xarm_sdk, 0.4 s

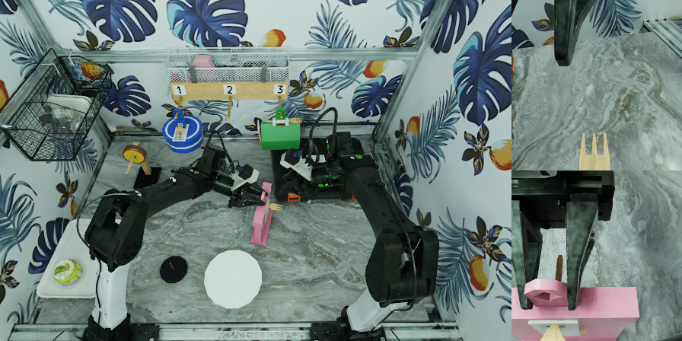R 363 -147 227, 22 80 -56, 97 -25 3, 35. L 346 -77 177, -23 -93 -28, -97 24 0, 31. Camera -127 -58 898, 63 0 -78, -1 -100 0
right.set_servo_cartesian([362.8, -147.0, 226.9, 176.9, -55.9, 78.1])
right.set_gripper_position(319)
left.set_servo_cartesian([345.9, -76.7, 176.7, -179.8, -74.0, -103.9])
left.set_gripper_position(279)

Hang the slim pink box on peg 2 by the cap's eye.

right.set_servo_cartesian([411.3, -150.5, 282.3, 177.5, -70.1, 76.7])
right.set_gripper_position(329)
left.set_servo_cartesian([345.4, -74.8, 212.3, -181.1, -73.3, -101.8])
left.set_gripper_position(217)
